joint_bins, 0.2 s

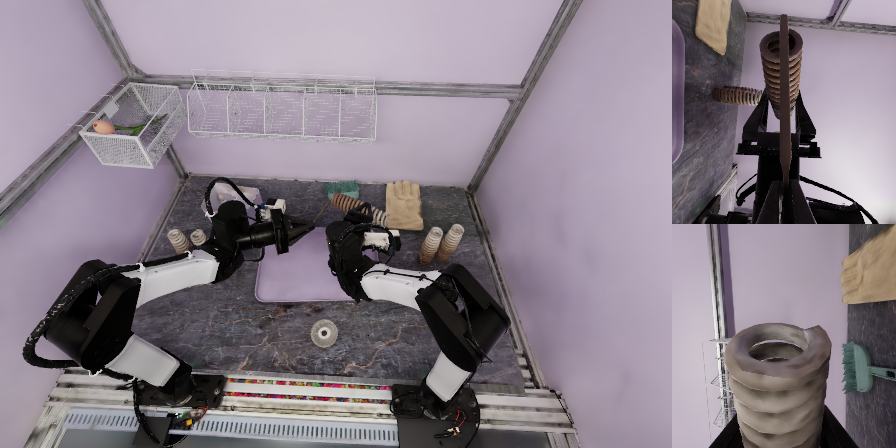R joints 43 98 51 38 62 98, 409 -129 221, 94 -34 -8, -8 2 -100, 46. L joints -25 89 45 37 44 -90, 341 17 239, 35 -93 -9, 12 -5 99, 5. Camera -107 -62 824, 62 1 -79, 4 -100 1

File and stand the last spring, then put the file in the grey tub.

128 128 128 128 128 128 0 128 142 143 125 127 130 0
